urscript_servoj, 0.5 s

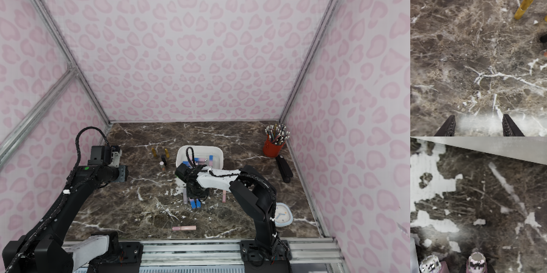R joints 52 110 70 -45 6 47, 238 -31 18, 14 0 -99, 9 -100 1, 19. L joints 0 65 51 -47 -1 -1, 283 310 149, 48 1 -88, 3 -100 0, 48. Camera -115 -56 885, 64 -1 -77, -1 -100 1
servoj([0.9019, 1.9234, 1.2299, -0.7767, 0.1133, 0.8146]) # right
rq_move(203) # right
servoj([0.0067, 1.1328, 0.8919, -0.8123, -0.0113, -0.0119]) # left
rq_move(123) # left

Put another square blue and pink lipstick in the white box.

servoj([0.8792, 1.8876, 1.3275, -0.9130, 0.1113, 0.7965]) # right
rq_move(255) # right
rq_move(122) # left
